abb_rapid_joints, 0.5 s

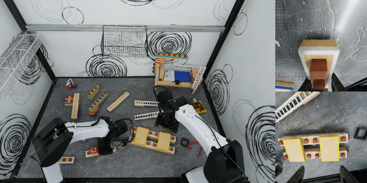R joints 23 82 70 -71 0 44, 243 -201 155, 12 3 -99, -35 -93 -7, 58. L joints -50 106 63 -62 -7 25, 176 121 25, -7 26 -96, -98 -22 1, 31. Camera -131 -49 897, 64 -2 -77, -1 -100 1
T_ROB_R: MoveAbsJ [23.3,81.9,69.6,-70.7,0.5,43.8], vmax, fine, tool0;
T_ROB_R: g_MoveTo 58.1;
T_ROB_L: MoveAbsJ [-50.2,106.4,63.2,-61.9,-6.6,25.2], vmax, fine, tool0;
T_ROB_L: g_MoveTo 31.4;

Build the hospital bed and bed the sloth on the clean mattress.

T_ROB_R: MoveAbsJ [26.1,76.9,66.5,-41.6,4.6,69.1], vmax, fine, tool0;
T_ROB_R: g_MoveTo 63.1;
T_ROB_L: MoveAbsJ [-49.3,97.8,73.8,-69.9,-12.5,22.1], vmax, fine, tool0;
T_ROB_L: g_MoveTo 0.0;
